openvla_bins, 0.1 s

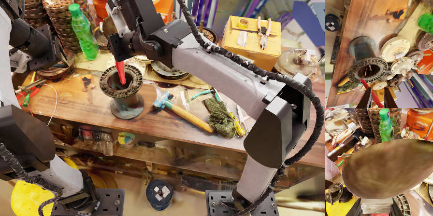R -131 -179 589, -60 -20 77, 76 -43 48, 37. L -269 -126 567, 20 19 96, -28 -93 24, 18. Camera 686, 1 -55 -84

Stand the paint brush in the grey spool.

128 130 130 128 128 127 0 128 128 128 128 128 128 50
